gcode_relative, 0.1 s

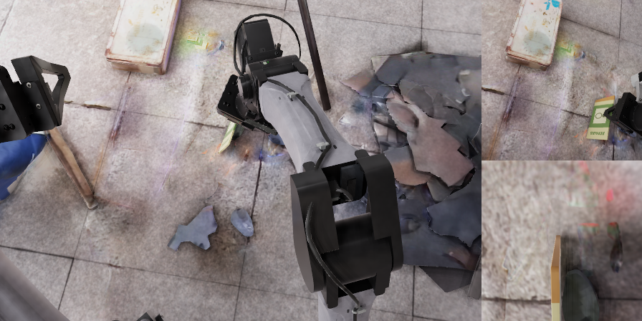R 422 78 60, 22 28 -94, -18 -93 -32, 3. L 260 283 392, 76 -7 -64, 16 -94 30, 84. Camera 51 19 809, 35 5 -94, 15 -99 0

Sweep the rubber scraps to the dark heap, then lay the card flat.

T1 G91 G1 X-5.2 Y-11.5 Z0.3 A0.0 B0.0 C-2.9 S0.0
T2 G91 G1 X0.0 Y0.0 Z0.0 A0.0 B0.0 C0.0 S84.0
